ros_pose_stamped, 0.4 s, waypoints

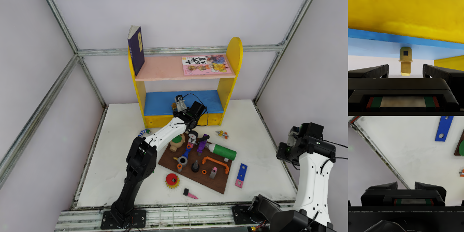R 189 -427 214, 33 -24 -91, 49 87 -5, 33. L 484 29 200, 82 29 -49, -34 94 -1, 49. Camera -118 62 877, 65 -1 -76, -3 -100 -2
right_pose: {position: {x: 0.1888, y: -0.4268, z: 0.2144}, orientation: {x: 0.241, y: 0.948, z: -0.076, w: 0.196}}
right_gripper: {position: 0.0326}
left_pose: {position: {x: 0.4841, y: 0.0287, z: 0.1997}, orientation: {x: -0.150, y: 0.851, z: 0.080, w: 0.496}}
left_gripper: {position: 0.0487}

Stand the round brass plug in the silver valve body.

right_pose: {position: {x: 0.1890, y: -0.4241, z: 0.2202}, orientation: {x: 0.240, y: 0.946, z: -0.070, w: 0.207}}
right_gripper: {position: 0.0321}
left_pose: {position: {x: 0.4831, y: 0.0297, z: 0.1988}, orientation: {x: -0.147, y: 0.853, z: 0.083, w: 0.494}}
left_gripper: {position: 0.0478}
